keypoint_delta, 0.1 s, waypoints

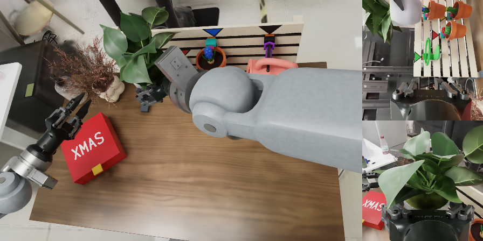R -207 507 351, -60 53 60, 71 0 70, 94. L -425 572 345, 54 8 84, -2 100 -9, 34. Camera 857, -23 89 39, 97 26 0

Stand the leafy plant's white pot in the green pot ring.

R467501527534498541483499477 L500500500500496501500505500
